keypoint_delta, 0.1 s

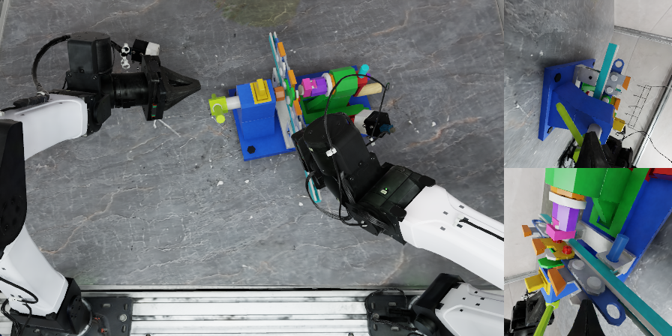R 98 684 292, -26 65 71, 38 75 -55, 0. L -100 707 397, 90 34 27, 25 -92 31, 0. Camera 815, 1 95 32, 100 -1 0

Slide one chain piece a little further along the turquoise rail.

R498500509498497501498498501 L500500500500500500500500500
